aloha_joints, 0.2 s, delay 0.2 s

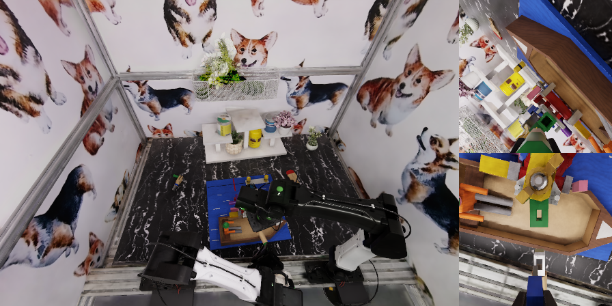R joints 69 90 83 -76 10 51, 132 -29 183, 20 7 -98, 33 -95 0, 10. L joints -104 104 66 -46 -61 41, 63 -51 122, 84 -24 -49, -23 66 -72, 17. Camera -145 74 863, 66 -1 -75, -3 -100 -2
[-1.811, 1.819, 1.159, -0.800, -1.060, 0.714, 0.18, 1.202, 1.578, 1.455, -1.319, 0.167, 0.884, 0.11]

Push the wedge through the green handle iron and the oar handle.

[-1.811, 1.819, 1.159, -0.800, -1.060, 0.714, 0.00, 1.202, 1.583, 1.471, -1.334, 0.183, 0.884, 0.00]
